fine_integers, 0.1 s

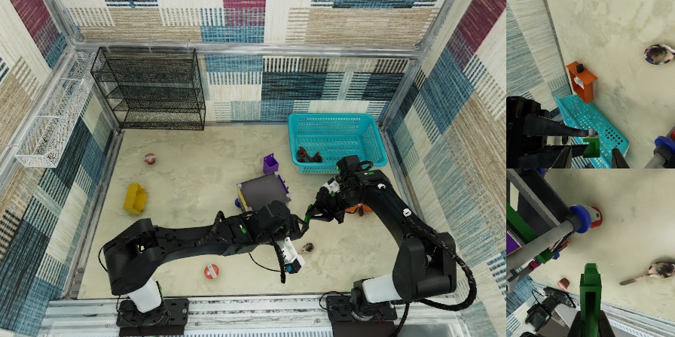R 245 -165 141, 3 61 -79, -44 -71 -56, 12. L 193 -127 158, 32 -76 -57, 9 62 -78, 30. Camera -168 33 982, 57 -3 -82, -2 -100 1
24487,-16500,14073,-24294,5697,1521,1168,19338,-12682,15793,-927,25236,-12332,3019

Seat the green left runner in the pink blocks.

24476,-16500,14069,-24295,5697,1528,0,18934,-13009,15571,-1166,25173,-12264,2966
